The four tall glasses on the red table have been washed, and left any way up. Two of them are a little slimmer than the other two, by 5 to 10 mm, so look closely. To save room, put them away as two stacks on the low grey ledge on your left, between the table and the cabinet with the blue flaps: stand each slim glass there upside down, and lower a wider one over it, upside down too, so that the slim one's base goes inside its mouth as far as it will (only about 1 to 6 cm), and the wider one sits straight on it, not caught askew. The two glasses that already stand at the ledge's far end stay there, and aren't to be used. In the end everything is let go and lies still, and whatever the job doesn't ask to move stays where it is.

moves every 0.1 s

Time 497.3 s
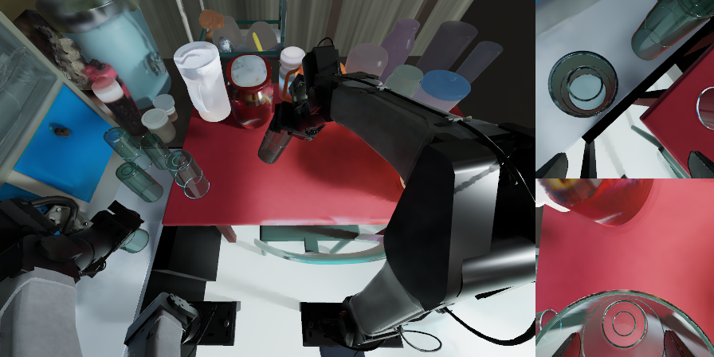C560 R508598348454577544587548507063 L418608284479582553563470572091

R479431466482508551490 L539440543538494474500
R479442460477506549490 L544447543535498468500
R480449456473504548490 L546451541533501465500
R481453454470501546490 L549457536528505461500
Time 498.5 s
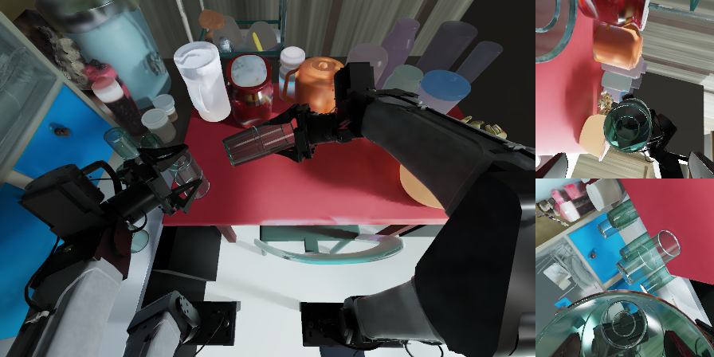C560 R500584327409539517526583450063 L465582309567515573493404527091

R501475491503498506490 L543476503499525483500
R500476491503498506490 L532479503502518491500
R500475492504498506490 L522482503503512496500
R500478493504499505490 L511485503503505499500
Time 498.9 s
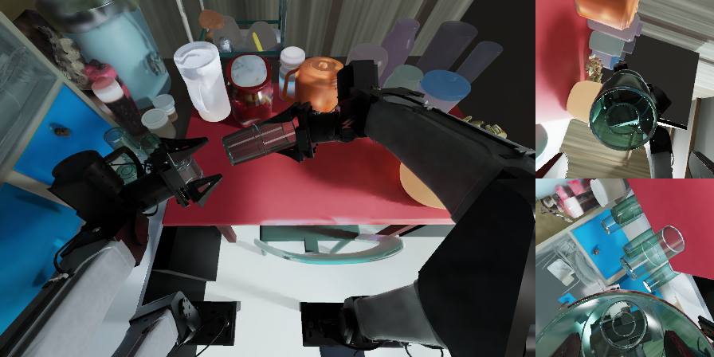C560 R501580326408536517524584451063 L475579309581507558488405528091

R500484495503499504490 L505487504503502500500
R500493498 L502486505505500501500
L501486505505499501500
R500502501 L501487505504499501500
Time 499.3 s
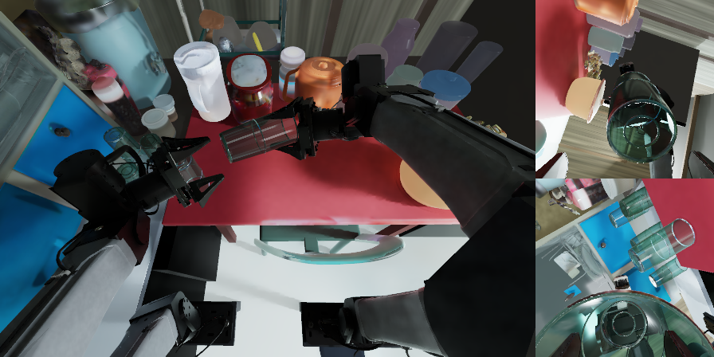C560 R500577325407533517521586453063 L475579309582506556487405528091

R500503501 L501488505504499501500
R500503501 L500488505504499502500
R500503501 L499490505503498502500
R500504501 L498490505503498502500
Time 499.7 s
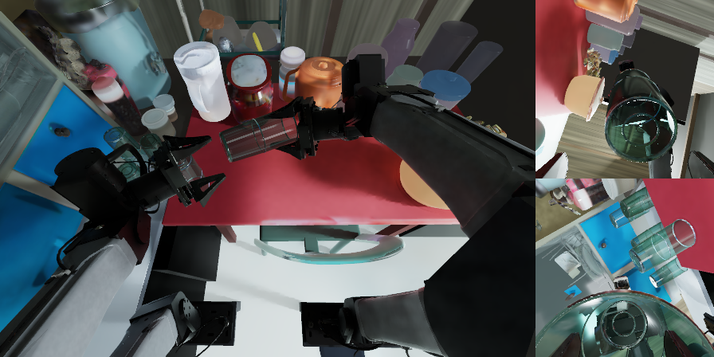C560 R500577325407533517521586453063 L476578309583506555487405529091

R500503501 L498491505504498502500
R500504500 L498494503503498502500
R500503500 L499496501
R500503501 L500497500
